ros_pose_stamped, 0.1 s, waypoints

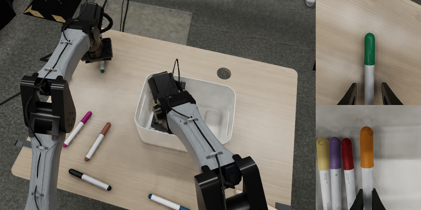R 389 13 39, 26 2 -96, 3 -100 -1, 13. L 580 314 23, 34 9 -93, 37 -93 5, 39. Camera 61 -35 807, 44 12 -89, 27 -96 0
right_pose: {position: {x: 0.3889, y: 0.0126, z: 0.0393}, orientation: {x: -0.991, y: -0.013, z: -0.134, w: 0.009}}
right_gripper: {position: 0.0135}
left_pose: {position: {x: 0.5802, y: 0.3139, z: 0.0234}, orientation: {x: -0.965, y: -0.191, z: -0.180, w: 0.011}}
left_gripper: {position: 0.0392}

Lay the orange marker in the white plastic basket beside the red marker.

right_pose: {position: {x: 0.3828, y: 0.0139, z: 0.0282}, orientation: {x: -0.992, y: -0.017, z: -0.122, w: 0.002}}
right_gripper: {position: 0.0000}
left_pose: {position: {x: 0.5798, y: 0.3124, z: 0.0140}, orientation: {x: -0.966, y: -0.191, z: -0.174, w: 0.011}}
left_gripper: {position: 0.0399}
